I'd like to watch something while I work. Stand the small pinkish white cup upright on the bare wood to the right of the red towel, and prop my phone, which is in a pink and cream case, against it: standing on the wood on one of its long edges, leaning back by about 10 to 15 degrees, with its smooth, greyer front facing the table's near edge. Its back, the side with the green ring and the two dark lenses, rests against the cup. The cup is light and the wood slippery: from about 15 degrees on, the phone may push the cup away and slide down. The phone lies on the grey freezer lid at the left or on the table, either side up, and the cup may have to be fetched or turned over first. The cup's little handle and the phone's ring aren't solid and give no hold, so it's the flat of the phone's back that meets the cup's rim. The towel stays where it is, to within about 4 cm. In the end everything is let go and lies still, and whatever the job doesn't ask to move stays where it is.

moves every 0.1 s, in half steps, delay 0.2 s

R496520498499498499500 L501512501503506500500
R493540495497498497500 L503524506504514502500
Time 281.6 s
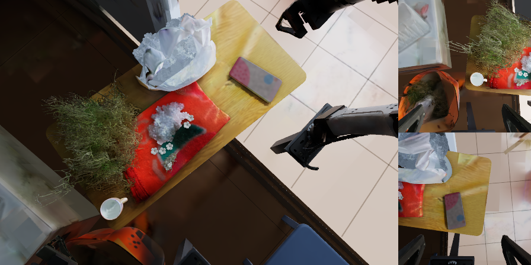C580 R553624335469590530569500573093 L430619210465586536571499571093

R488576492495496494500 L507546510508526503500
R482590489497494494500 L508552515514536506500
R474614489499490496500 L510564523522550510500
R468628491500490494500 L510570532526560514500
R463642495500490494500 L508576539530568516500
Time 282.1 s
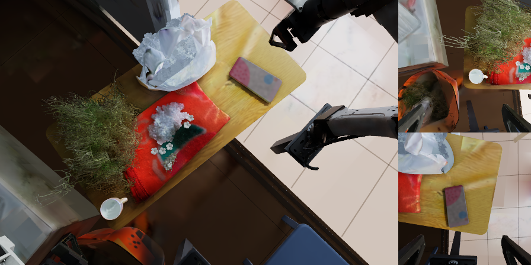C580 R552639332473594522567502574093 L431629209472587540577496564093

R457644501502490496500 L509574543532572517500
R457640506503492497500 L508572544534574520500
R458638511503494497500 L509574543536576519500
R463616512506496500500 L509578543536576519500
R465596515507496502500 L511582542536576516500
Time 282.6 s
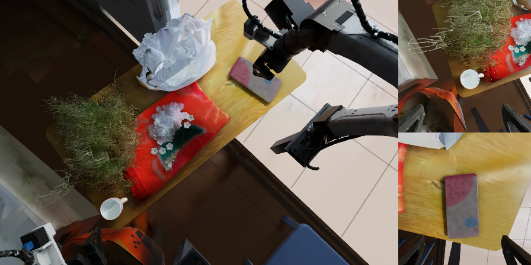C580 R548670327480597512560502580093 L434649212489581557594490532093

R471564516508498506500 L514580539536570516500
R477546516508500506500 L512576535535566517500
R484522512507500505500 L511566527532554514500
R488510508 L510556523529546514500
R493504504 L510538518524532511500
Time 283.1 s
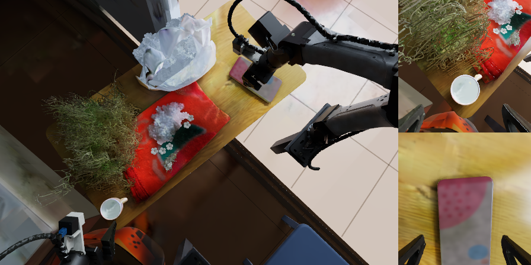C580 R545688327481597512559502581093 L436670217513573568599491491093

R497504500 L509526513519522507500
R499506499 L509510510517512504500
R500506497 L510502508513508499500
R502506496 L511496506510504496500
R501504499 L513494505510502493500
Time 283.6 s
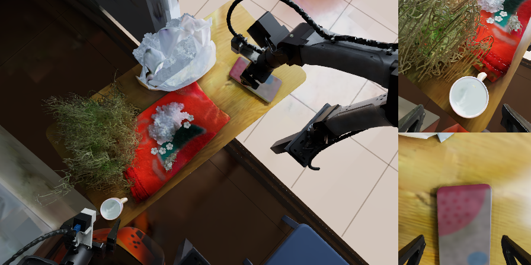C580 R544688328479597514559501581093 L436678219519569570597500474093

L513494505509502492500
L514494504509502492500
L514496504506502492500
L511498501503500492500
L510500499502500493500
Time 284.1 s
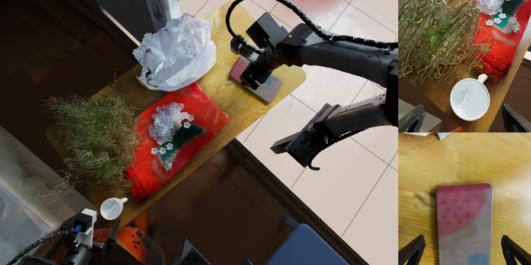C580 R544689328480597514559501581093 L436678220520566572596502472093

L509500498
L506500497
hold
hold
hold
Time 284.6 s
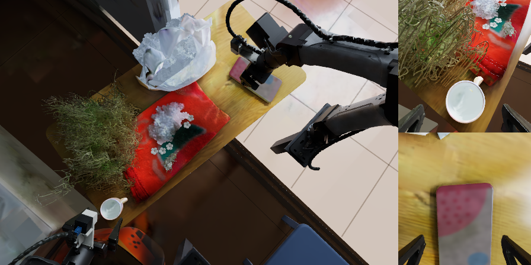C580 R544689328480597514559501581093 L437678220522565573596499472093

hold
R501504499 L501512504499500501495
R503510500 L502522509499500501495
R504516502500502500500 L504538513500500503494
R501518504 L499546517
R500512506 L495538518
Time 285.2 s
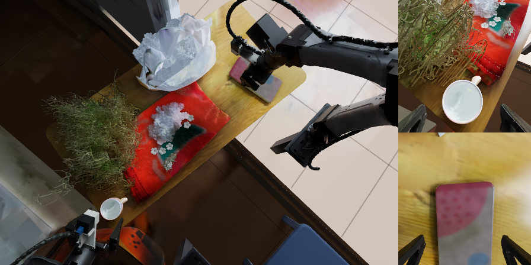C580 R544690328480597513559501581093 L438679219522565573596498472088

R500510508 L491532519
R500508508 L486526518501498507500
R500508506 L489526518
R500506506 L491522514
R500506506 L491520514
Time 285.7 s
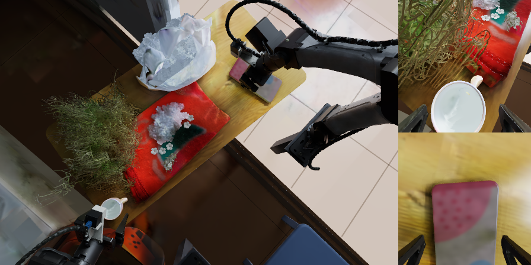C580 R544693327480597513559501581093 L440686221523564573596498472086

R500508506 L489520512
R501510504 L492520512
R501512504 L492514510
R500510506 L492508510
R500506506 L493504507500500503495
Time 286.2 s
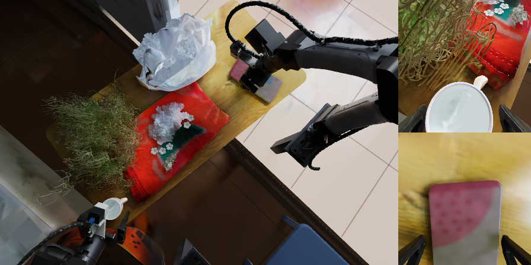C580 R544695327480597513559501581093 L440690223522564573596498472086

R500502506 L493504507500500503495
R500500506 L494504505499500501490
R500498506 L494504505500500503490
R501498504 L494502505500500503490
L494502505500500503490
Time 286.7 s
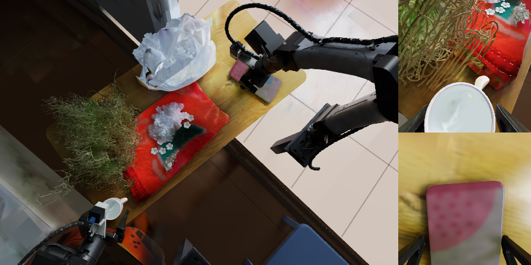C580 R544696328480597513559501581093 L439691223522564573596498472076

L497500503499500501490
L497500500499498501490
L497500500499498501490
L497500500499500501490
L499500499497500500495
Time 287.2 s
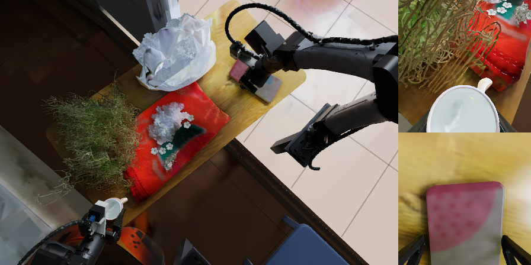C580 R544696328480597514559501581093 L439691224522564574596499472060

L500500497497500500495
L499500499499500501495
L499500499499500501505
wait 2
R500500503500502500492 L499500499499500501490
R499500501500500500492
R500500500500500500484
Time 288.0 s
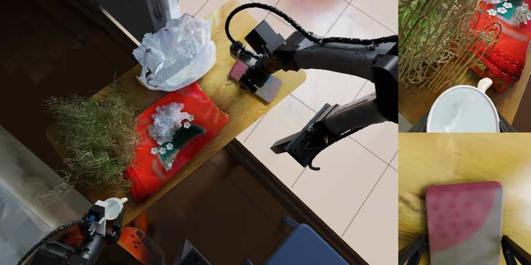C580 R544696328480597514559501581092 L439691224522564574596499473059

R499500501500500500484
R499500499500500500484
R499500499499500501492
R499500499499500501492
R499488499499500501492 L500488497
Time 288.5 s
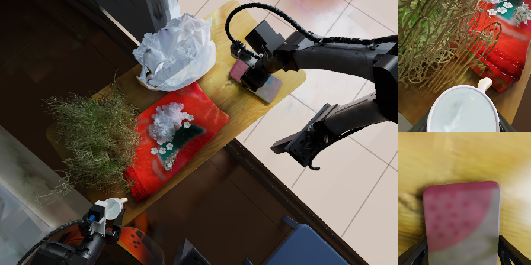C580 R544696328481597514559500581082 L439691224522564573596499473059

R500476497 L502474496
R504454496 L507452493
R506434495 L512430495
R513404499505500506490 L528408510507500499490
R518386502511500509490 L546398521507500496490
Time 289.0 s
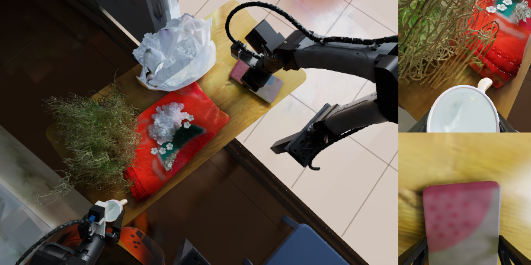C580 R545695327482598513559500580082 L439688222520568571596499473059

R538374503515498513490 L572398540507500493490
R554372503518496514490 L588400555506498489490
R570370506522494518490 L605406575506494486490
R577370508527492521490 L613414586505488485490
R575380508527488521490 L617426596504484486490
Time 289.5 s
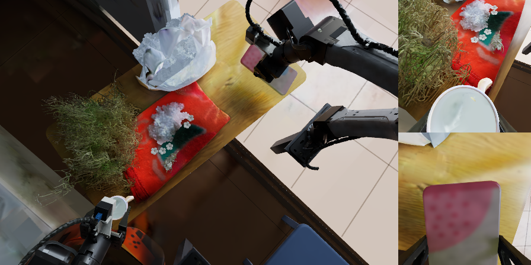C580 R552674329476595522563498578082 L450670228519568571595504470059

R563388505527484521490 L610438603504480486490
R540410502523480517490 L598460611503476489490
R523424498520478517490 L586468622507474493490
R503448494516478512490 L579480638513474496490
R489460494512480511490 L575490651517474498490
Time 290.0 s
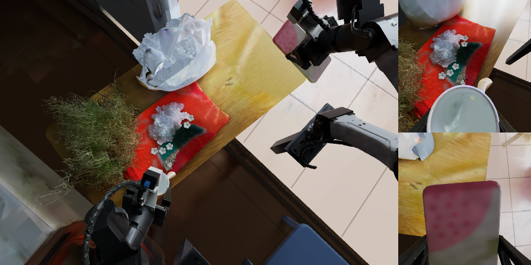C580 R569655333468587537567494574082 L479660245524570567594499467059

R483468496512484508490 L578504658521474497490
R484470501512488508490 L583506663524476497490
R484468503512490508490 L588502669529478496490
R486468505512490508490 L592496673530482494490
R486472505511492506490 L595490676530484494490
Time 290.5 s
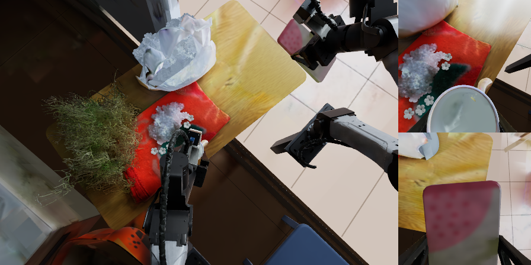C580 R570653332464586536563494577082 L500670266518575564596499474059

R490482504508496506490 L596486675529486493490
R494492503 L596482675526486493490
R498498504 L595480673522488491490
R500500506 L591482666517488492490
R500500506 L584492653513490494490
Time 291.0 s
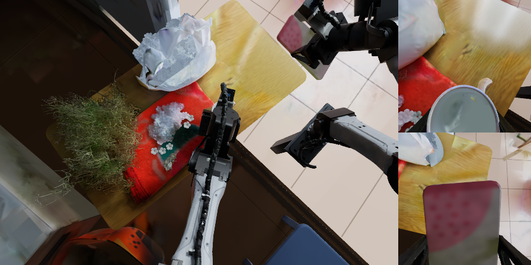C580 R569649332460583538561493579082 L520676296514571569598501479059

L570516625507492496490
L560536602503494497490
L540554569
L527558548
R501504499 L514552528
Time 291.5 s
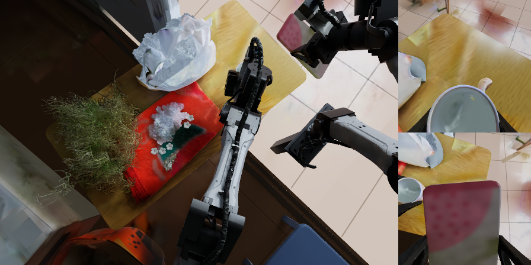C580 R568649333459583539561492579082 L536677324513566574598500483059

R501504499 L510540520504498496490
R501504499 L509518519509498495490
R501504499 L509502519510498493490
R501504499 L510498520510500493490
R501504499 L512498519512500495490
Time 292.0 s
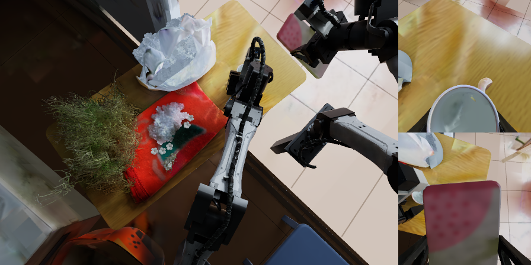C580 R568649333459583539561492579082 L537686326510570571599501484059

L512498519512500495490
L512498519512500495490
L510498518509500495490
L508498515507500496490
L505494512506500497490
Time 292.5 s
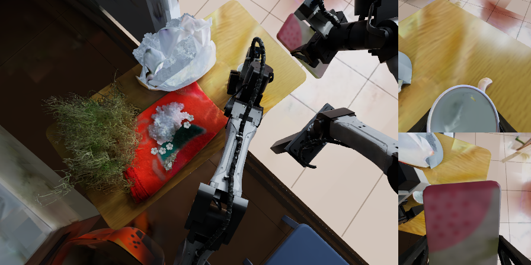C580 R568649333459583539561492579082 L538686327511568572599501485059

L505488509506502497490
L504484507
L503486503
L501490501
L500492500
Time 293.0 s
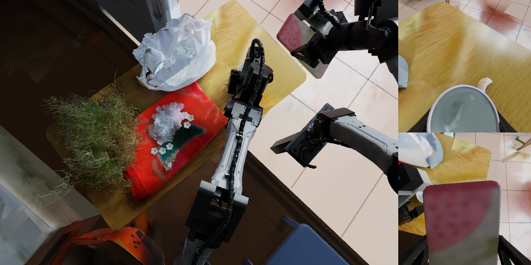C580 R568649333459583539561492579082 L539687328511566574599500485059

L500492500
L500494500
L500492500
L500492500
L499494501
L499494501
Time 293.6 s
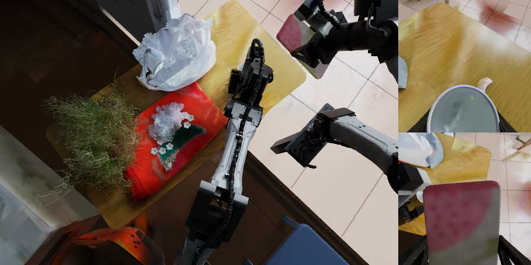C580 R568649332460583539561492579082 L539687329512566574599499484059

L500494500
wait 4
L499504499
L499510499
L499516499
L499522499
L499528499
L499528499
L500536497
L499542496
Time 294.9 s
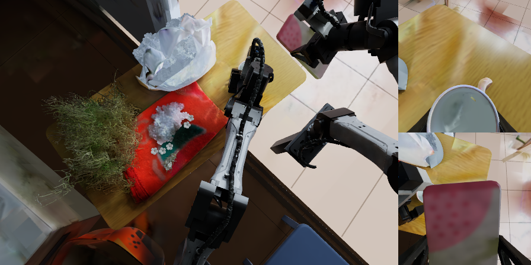C580 R568649332460583539561492579082 L539686329512565575599499484059

L497544494
L496544493
L496544493
L497542494
L497542494
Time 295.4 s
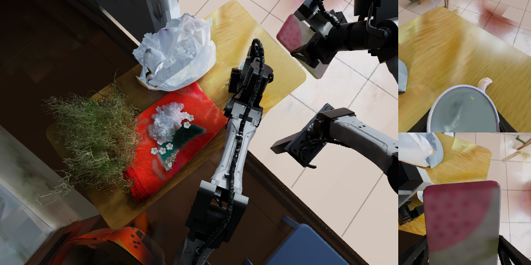C580 R568649332460583539561492579082 L539686329513564576599499484059

L499540493
L497540494
L497534494
L499524496
L499508499
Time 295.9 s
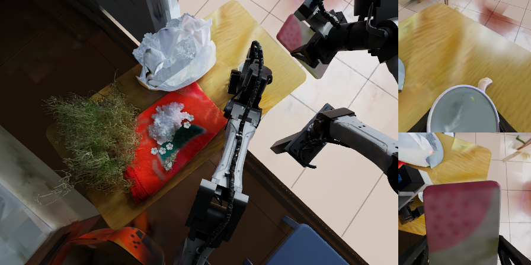C580 R568649332460583539561492579082 L539689329513565575599499484059

L499504499
L499506499
L500506497
L500504497
L499504499
L499504499
L499504499
L499504499
L499504499
L499504499
L500500497
L500498497
L499498499499498501535
L499498499499498501535
L499496499499498501523
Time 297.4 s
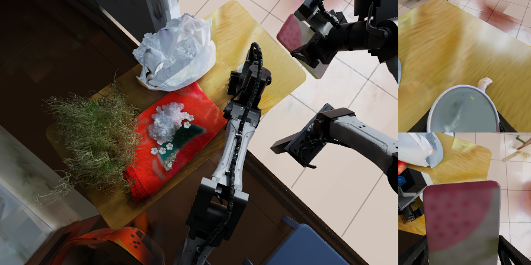C580 R568649332460583539561492579082 L539691329513565575599499484059

L499496499
L499494499
L499494499
L499482496
L499466493
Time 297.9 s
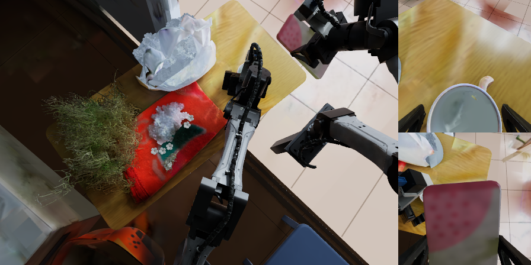C580 R568649332460583539561492579082 L539692328512566574599500484092

L497446481502500496500
L493422471503498494500
L480390448506494492500
L473360438509492486500
R484498488496500504490 L457346420514486479500
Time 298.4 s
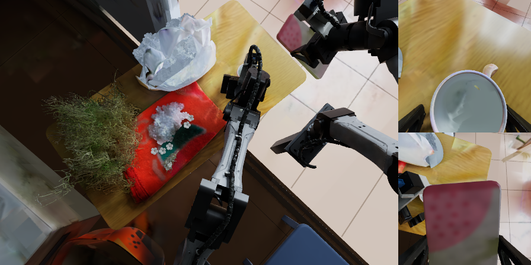C580 R568649332460583539561492579082 L537692325510569571599501485092

R467496476490502509490 L448348412517480477500
R438492456481506517490 L436362399516476472500
R418486439473510524490 L427372396517474471500
R396480421464516532490 L419376393516470470492
R384474414458522538490 L415378394517470468492
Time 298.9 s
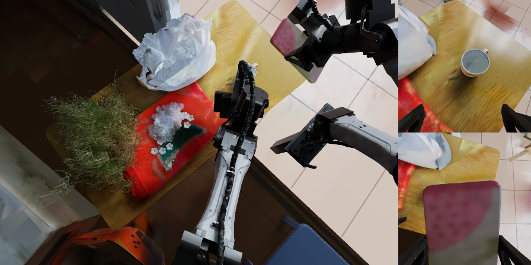C580 R562650328456583533559499580082 L529671305510568573599493493092

R374468409454526542490 L416378392517468468484
R367464413452532546490 L418388385514470471485
R361460418451534547490 L417398378510470472484
R355462421449536548490 L416410374507470472487
R349462423448536550490 L414420370503472473484
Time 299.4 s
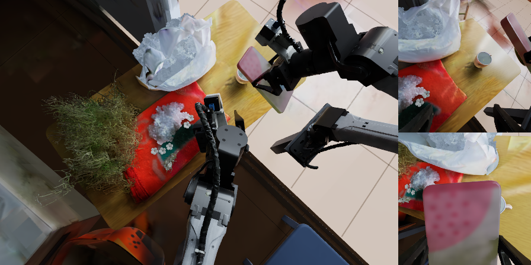C580 R539648307441580512558531575082 L514649283508559580597476509070

R345458424448536553490 L416428368500472473486
R341448426449536554490 L425442379497476476491
R338440428449536557490 L439456388495480477500
R347434436455532557490 L455478409493486480500
R361432445456530556490 L467488425492490483500
